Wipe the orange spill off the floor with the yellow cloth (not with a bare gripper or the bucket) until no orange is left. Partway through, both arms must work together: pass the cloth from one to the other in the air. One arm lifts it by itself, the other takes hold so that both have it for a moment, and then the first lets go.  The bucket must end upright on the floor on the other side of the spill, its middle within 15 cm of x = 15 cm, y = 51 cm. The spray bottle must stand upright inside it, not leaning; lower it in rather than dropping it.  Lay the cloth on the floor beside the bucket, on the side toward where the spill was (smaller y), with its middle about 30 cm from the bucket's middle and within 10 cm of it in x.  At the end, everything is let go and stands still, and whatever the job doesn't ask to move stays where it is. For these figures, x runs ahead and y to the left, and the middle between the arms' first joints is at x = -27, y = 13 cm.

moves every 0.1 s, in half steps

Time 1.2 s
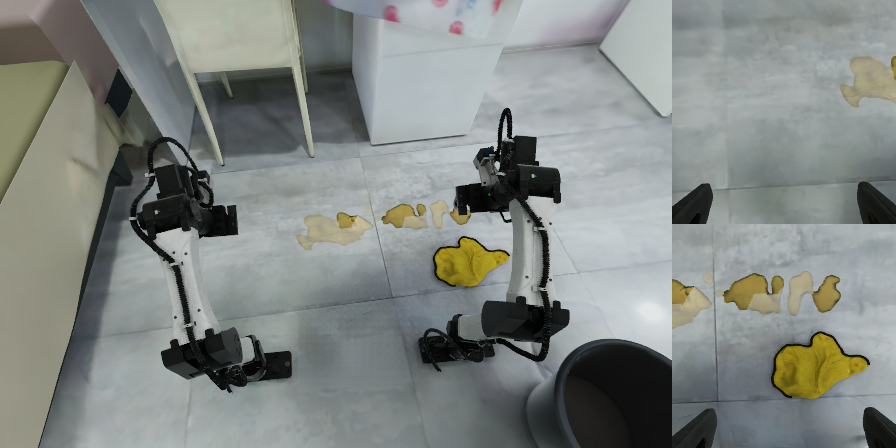C558 R583676372495588547600502508094 L422675359497587549600499508094

R509530495496516501468
R517560490492534503468
R526592485487554506483
R536594485490568503500
R540594489494576501500
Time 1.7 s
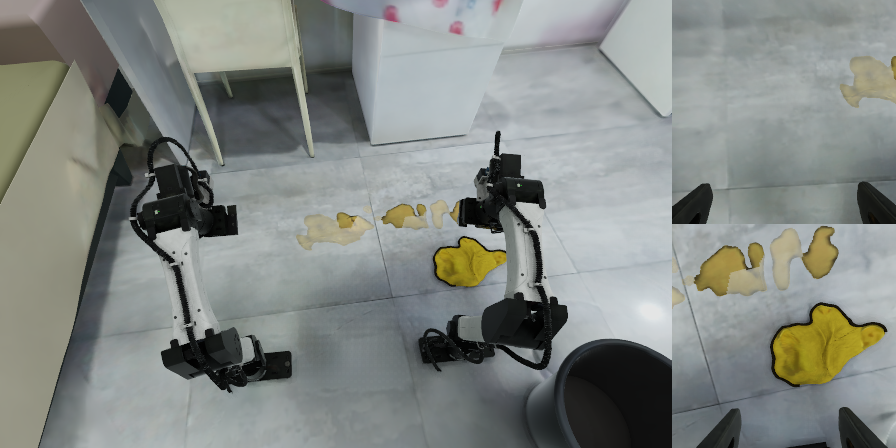C558 R586694369501594534599505484063 L422675359497587549600499508094

R541594491494580501500
R543596494494582499500
R545596494494584499500
R547600492494584499500
R547606492490584499500
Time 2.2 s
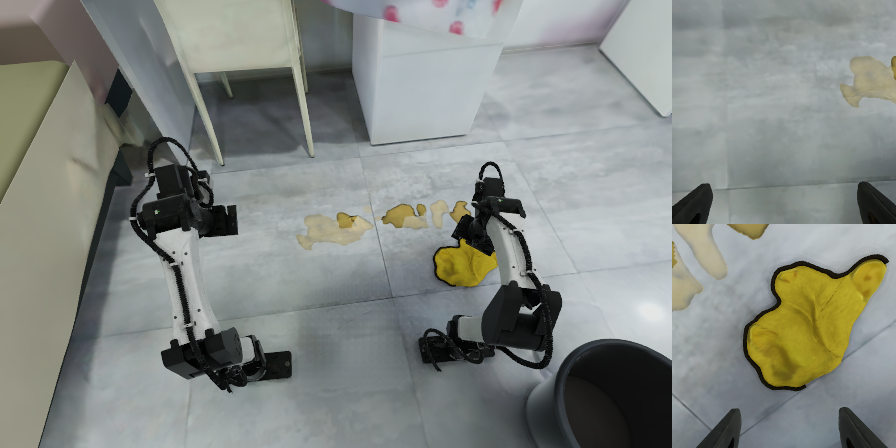C558 R592717364512597520581503441063 L422675359497587549600499508094

R543590494492574499500
R539568497494562497500
R530532502501542496500
R522510501501526494500
R516502498501516494500
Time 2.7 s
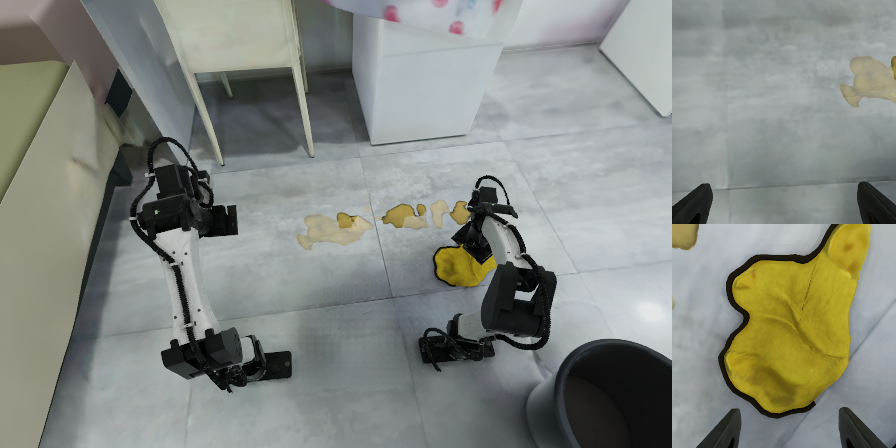C558 R595727365515598514562502421063 L422675359497587549600499508094

R515502492497510494500
R513502490497508496500
R514502488495506495500
R511502489495504495500
R508502489494502497500
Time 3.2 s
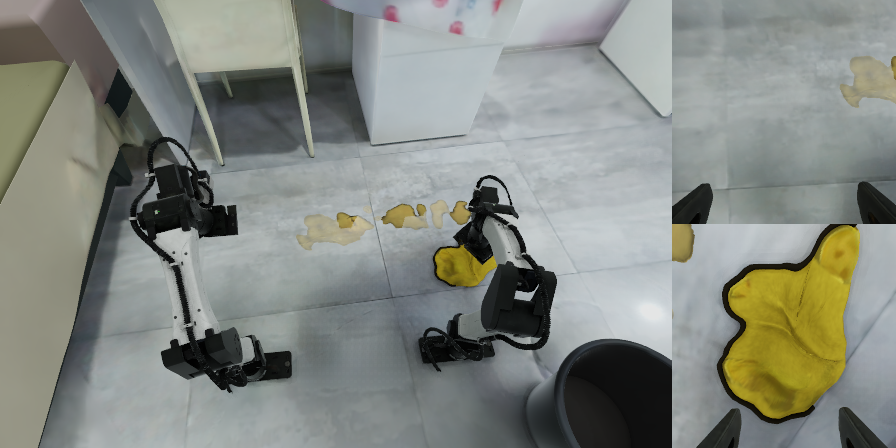C558 R597727365517597514559501419063 L422675359497587549600499508094

R503502492
R501502494
R499502496
R499500496
R499500496
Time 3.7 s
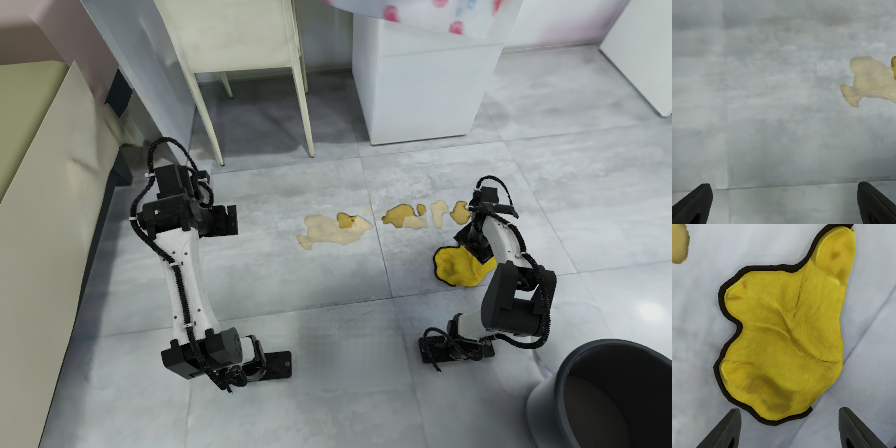C558 R597728364518598513559500419063 L422675359497587549600499508094

R499500496
hold
hold
hold
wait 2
R501526506
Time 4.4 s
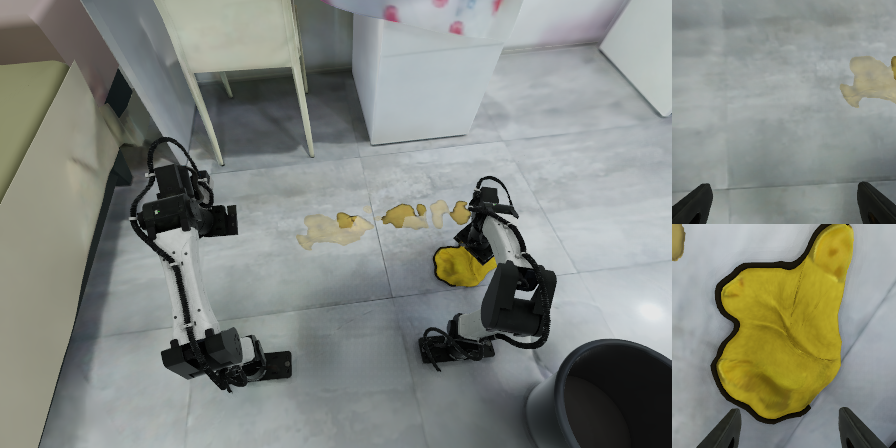C558 R597728364518598512559499419063 L422675359497587549600499508094

R505554511
R506582515
R511592526506500499500
R511578536512498498500
R513562540517498496500
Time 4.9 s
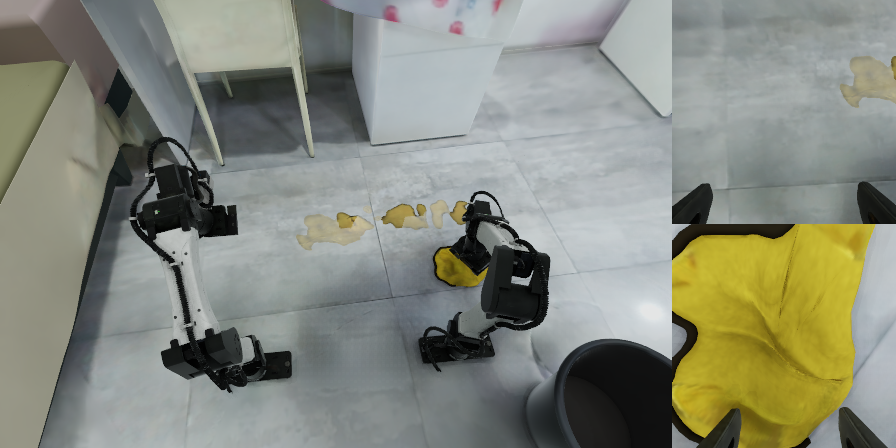C558 R598744362517598505558494419063 L422675359497587549600499508094

R511550540517498496500
R511548538514498498500
R508534531512496498460
R505528521508496499460
R503522508504498499460
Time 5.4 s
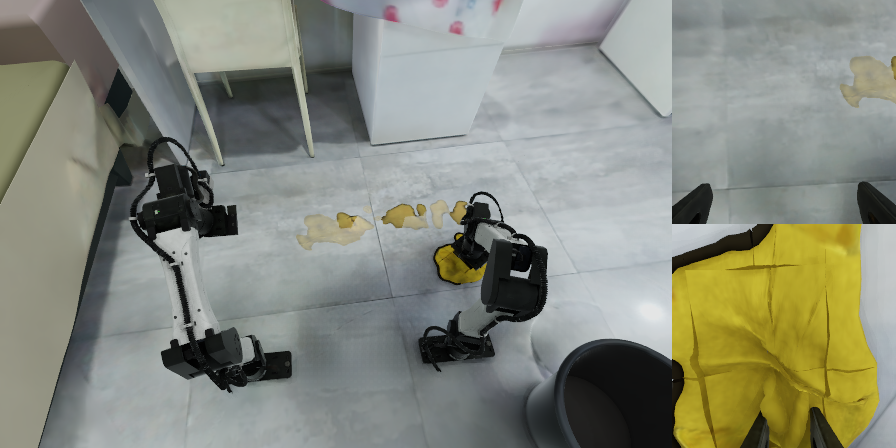C558 R600748367519597512557499418025 L422675359497587549600499508094

R498526500500496502474
R496524497500496502476
R496524497500496502476
R496524497500496502476
R496524497
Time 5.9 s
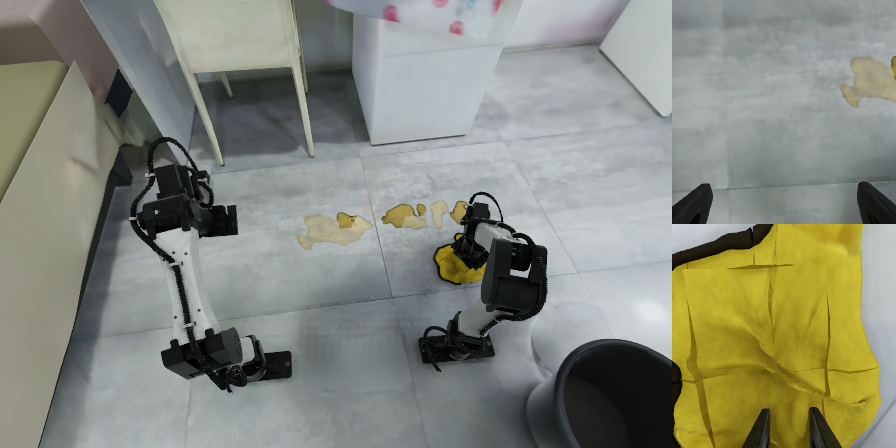C558 R600748367519597512558499418025 L422675359497587549600499508094

R496524497
R496524497
R496524497
R496524497
R496524497
R496524497
R496522497
R501522526500486502490
R507522557500476502490
R514520605500460502490
R518518640502450502490
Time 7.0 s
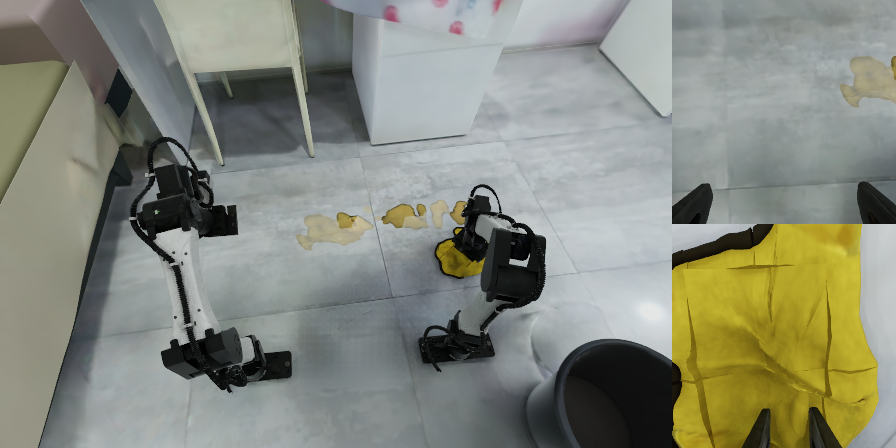C558 R602748376519597512565496424025 L422675359497587549600499508094

R516522653503442504490
R512522657503438506490
R510522657503436508490
R508522656501434508490
R506522652501434508490
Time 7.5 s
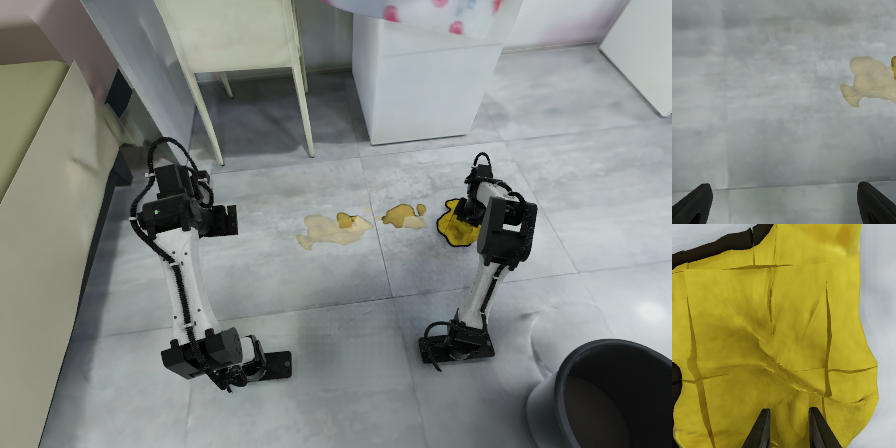C558 R608748403514597517585497448025 L422675359497587549600499508094

R506522650499434508490
R496522623499436506490
R485522597497436506490
R453524506495450507490
R427524440495464507490
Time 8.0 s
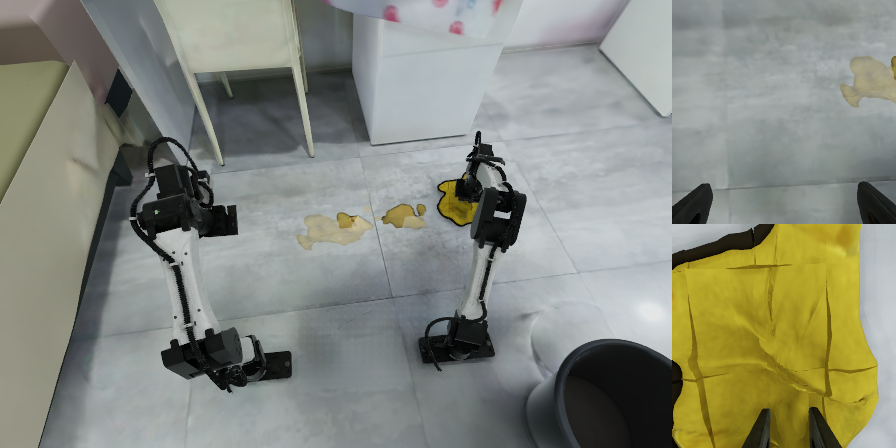C558 R610748426508597523598496480025 L422675359497587549600499508094

R404524390497474508490
R388524370493476509490
R374524449497474510490
R368522523497472508490
R368522581499474508490
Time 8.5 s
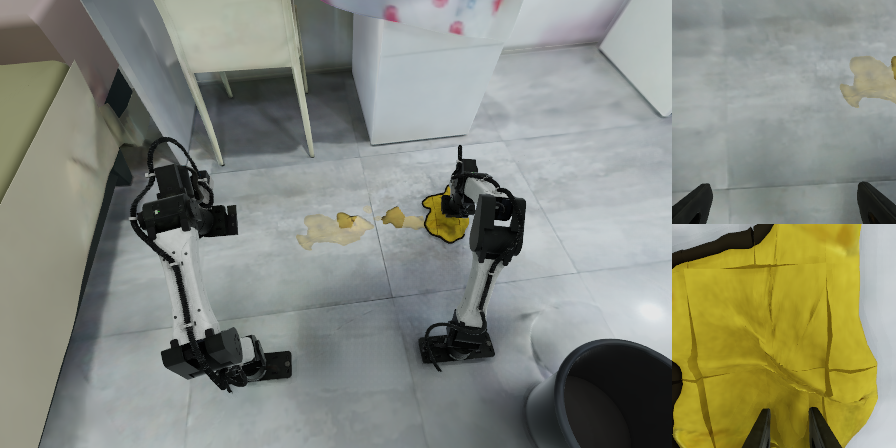C558 R596748411506597521600496491025 L422675359497587549600499508094

R367522607499476508490
R370524568497478510490
R372524523495480509490
R382526448493482509490
R388526404493482507490
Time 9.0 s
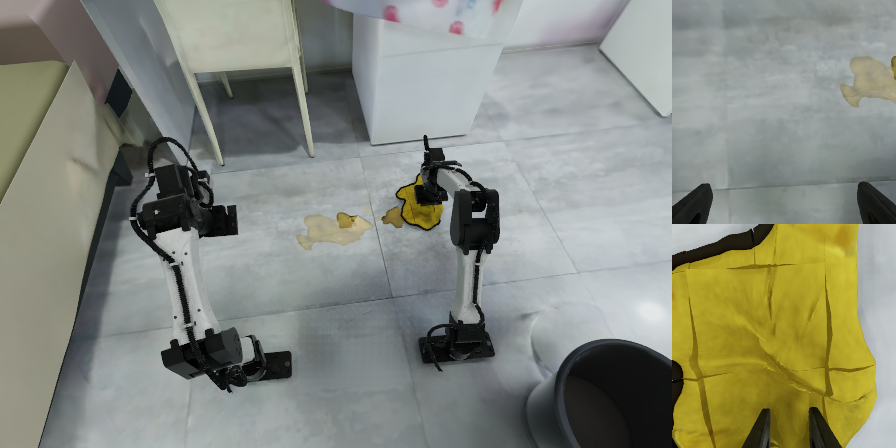C558 R574747422503597525600495507025 L422675359497587549600499508094

R383524382493482509490
R375526381491480509490
R376524463493482509490
R379524530493484507490
R380524585493488507490 L497512508516498502472
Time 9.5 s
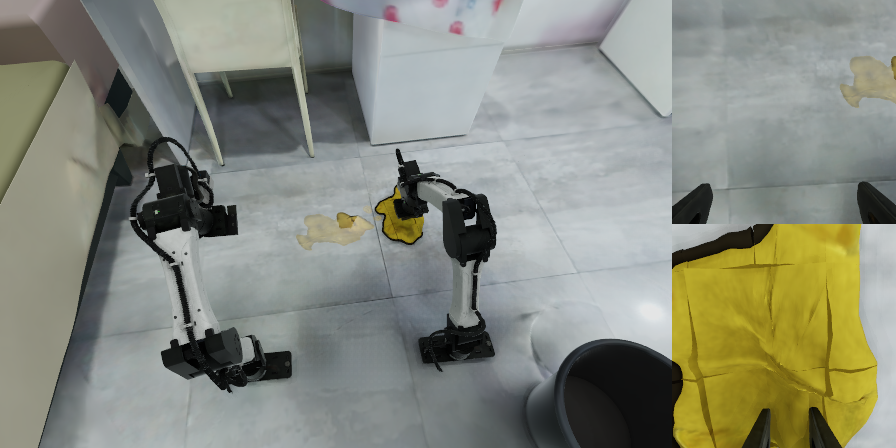C558 R556748411500598522598496518025 L422675359497587549600499508094

R381524607497490508490 L494526515531494506472
R383524547495486507490 L489534525551490509485
R385526485493482507490 L483514538573488514500
R393528411489480505490 L477498553586486517500
R396528373491478505490 L473492563592484518500
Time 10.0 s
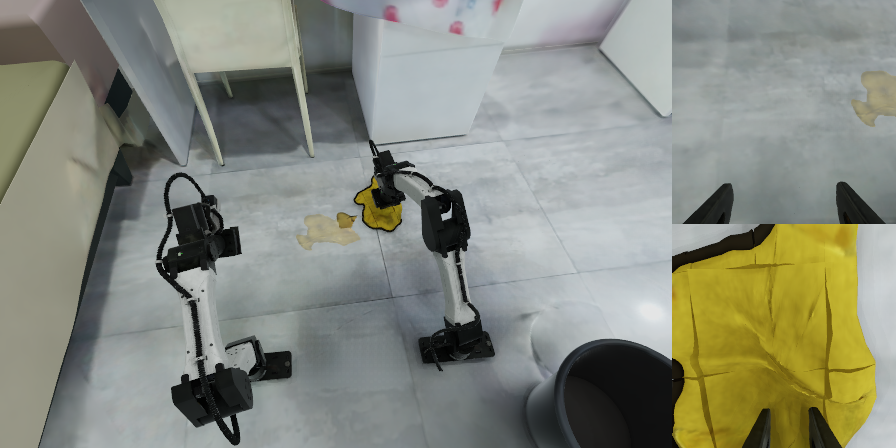C558 R537747421497597525596495527025 L422692359492574566599501512067

R395528347489476507490 L471486569594484519500
R396528343489476507490 L471478569597482517500
R387526425491482507490 L469466567598482519500
R379526496493488507490 L472456563602482520500
R375526560495492507490 L477438553592486518500
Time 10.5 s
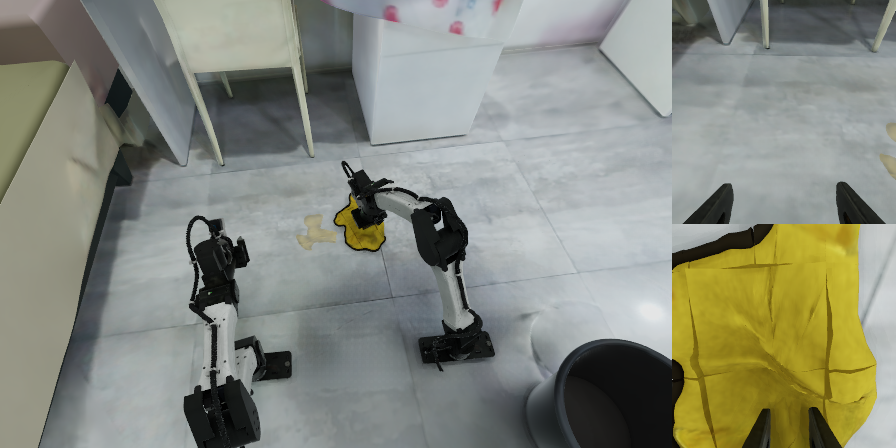C558 R521747404495597522592496540025 L418706366481546587598502520067

R375526588499496508490 L478422542583486515500
R400528569499496508490 L482408532567490511500
R422530542495496505490 L489412521549492509500
R453532504490496503490 L494424511538496505500
R467532490490496503490 L497444506526496503500
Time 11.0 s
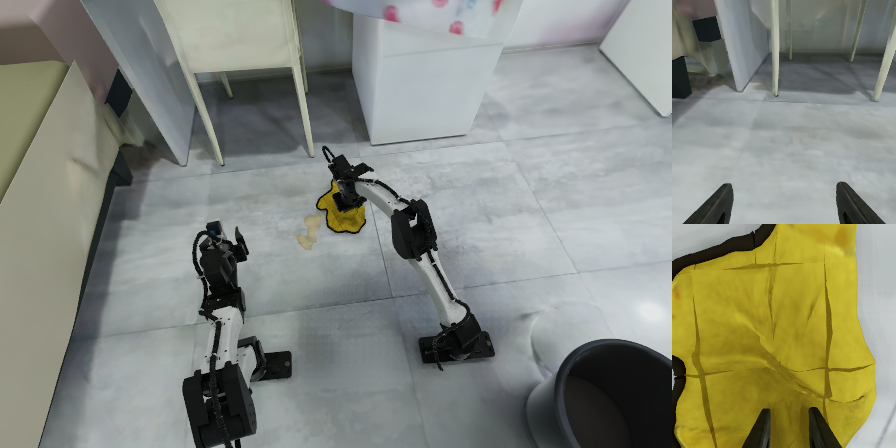C558 R505747421492596526591497541025 L416701371475518595597502525067

R475532478490496503490 L498460502518496502500
R474532480492496503490 L498470502514498500500
R474530482492496503490 L498478500510498499500
R472530482492496503490 L498484500508498499500
R476530483494496503490 L498492498
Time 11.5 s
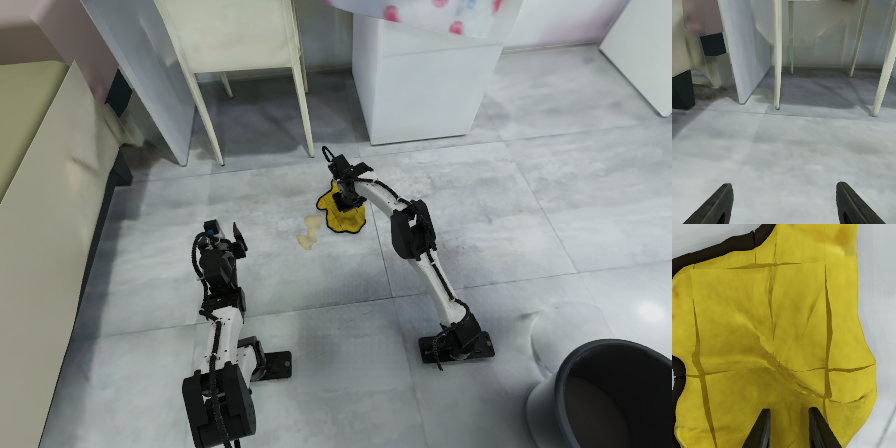C558 R505747421492596526591497541025 L416697372474511596596500526067

R476530483494496503490
R476530481494496503490
R476530481492496503490
R476530481492496503490
R476530481494496503490
R475498473495490505490 L530502502500512500500
R479466463499484506490 L560506504502522500500
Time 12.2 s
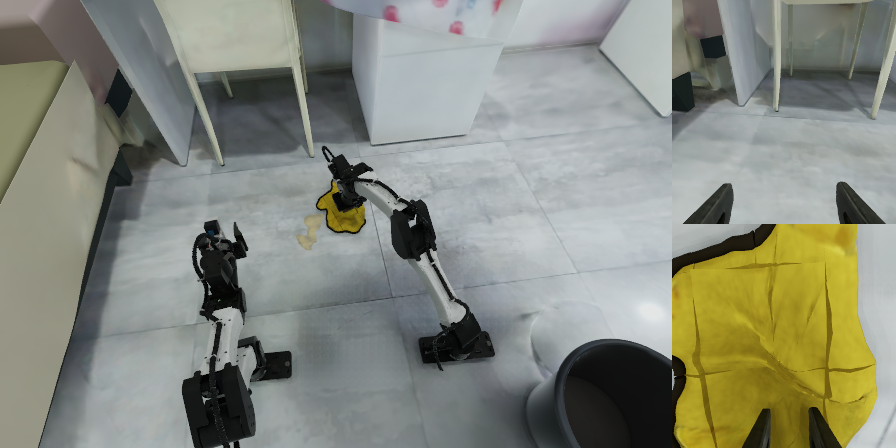C558 R505747421492596526591497541025 L418697372476510597597500524067

R479414443503474508490 L606512506502540500500
R477362430508466513490 L634514508504550501500
R477314428515456520490 L651510502508558501500
R480270437525452527490 L660506495510562499500
R484256435530450532490 L662506483510564499500
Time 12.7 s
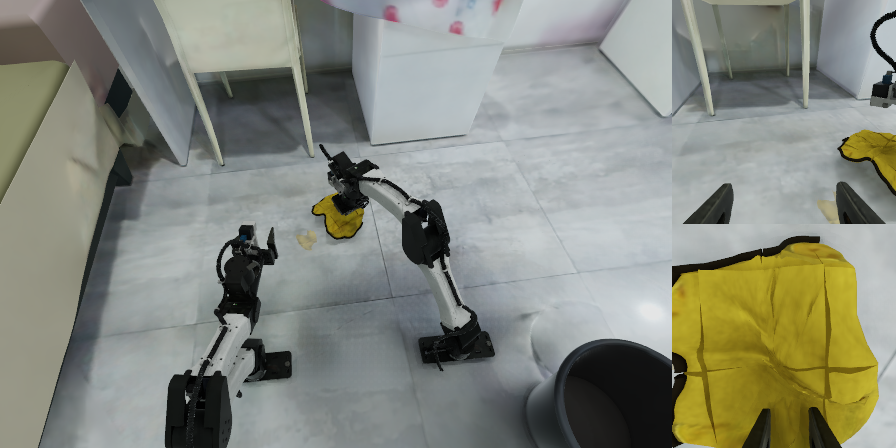C558 R503729408483596523582501557025 L445700372509508599600500491067

R488268426528448530490 L663506473510566499500
R491296414523448525490 L654508462508564499500
R490314410519448523490 L647508455508562499500
R492348424515456520490 L614502463508550499500
R491364442517464520490 L585500471506538499500
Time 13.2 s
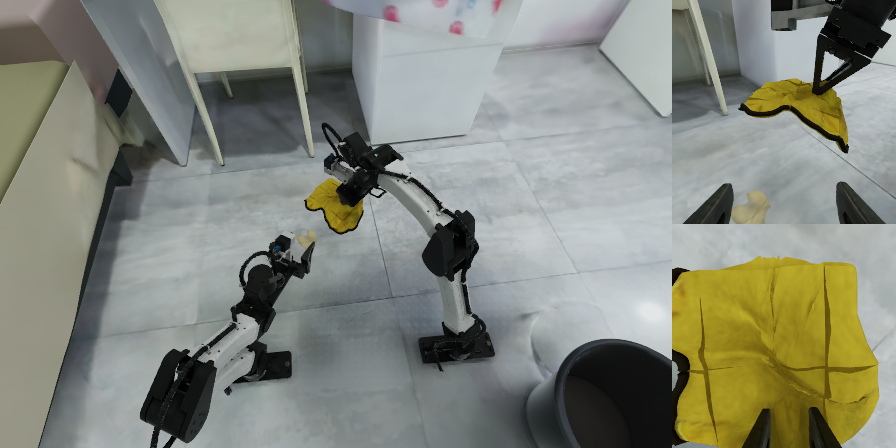C558 R502700396467591523565504576025 L473702365545504589589500455067

R493392461516476518490 L547498484504522499500
R493412475514484516490 L527498492504514501500
R492424483516488514490 L515504496502510500500
R492426487516490514490 L510508497500508502500
R491428491516492514490 L510510497498508502500
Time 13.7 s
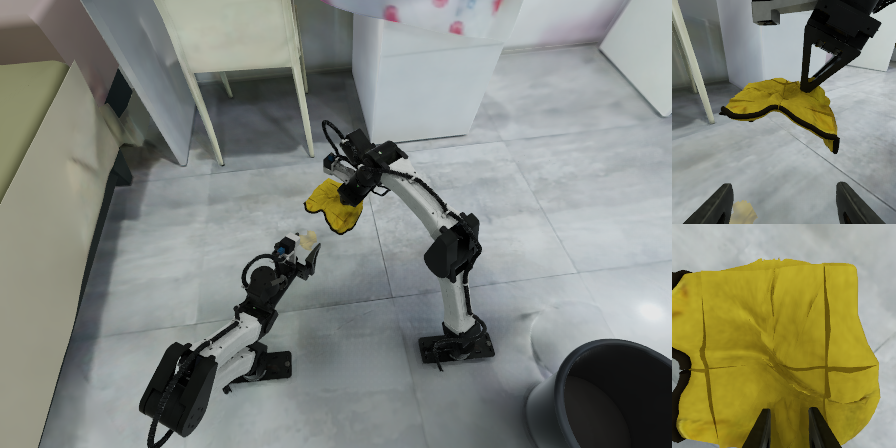C558 R503697393464591521561505579024 L477701363550501587587500450067

R493428491516492516490 L510508497498508502500
R493432493516494514490 L508508499498506502500
R495446495513494512490 L506506499
R494468501509498507490 L502502500
R495496505
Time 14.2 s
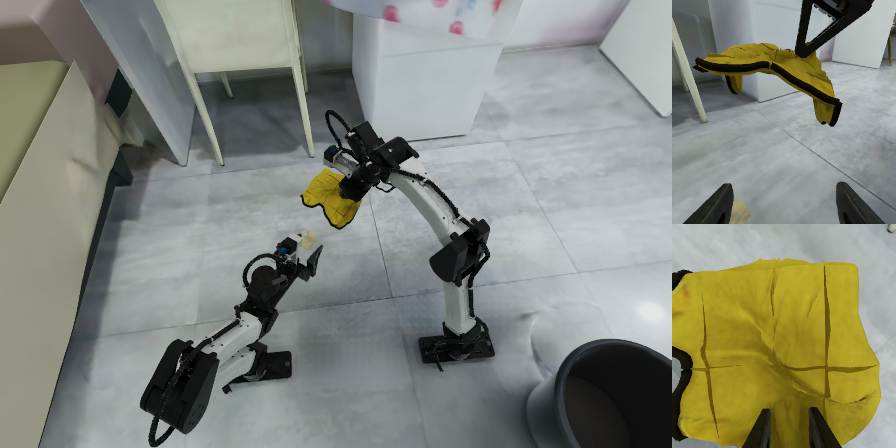C558 R502687391458587526558503582024 L478702363553502585585500447067

R497512506
R497512506
R497512506
R497512506
R497512504
